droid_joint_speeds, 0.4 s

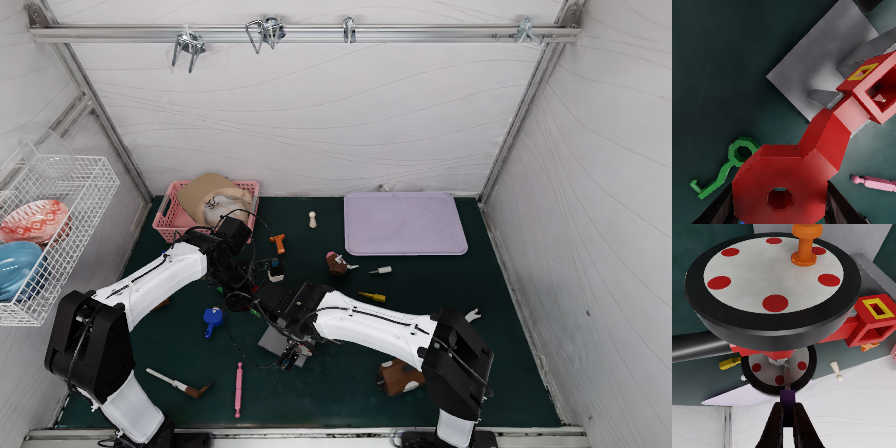R joints 66 102 82 -58 31 -94, 249 -17 146, 53 -8 -85, 44 88 19, 10. L joints -21 99 76 -56 11 50, 309 145 112, 8 -23 -97, -95 -32 0, 54. Camera -125 -61 900, 65 -1 -76, -1 -100 0

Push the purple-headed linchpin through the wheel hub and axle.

[-0.01, -0.60, -0.87, 0.90, -0.01, 0.00, 1.00, 0.00, 0.00, 0.00, 0.00, 0.00, 0.00, 0.86]
